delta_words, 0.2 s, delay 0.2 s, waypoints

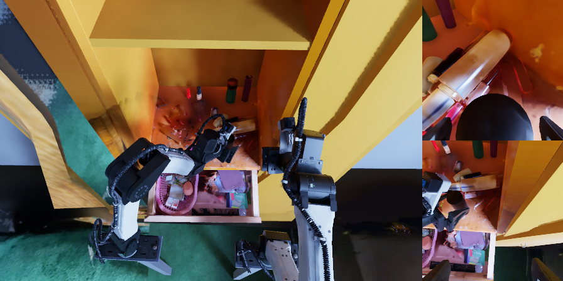R 203 619 361, -6 67 74, 100 0 7, 75. L 82 819 518, 59 47 65, 74 0 -67, 82. Camera 895, 1 84 54, 100 -2 0

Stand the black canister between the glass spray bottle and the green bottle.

R away 1 tipaway 0 open 1 L right 1 up 2 away 2 ccw 1 close 50
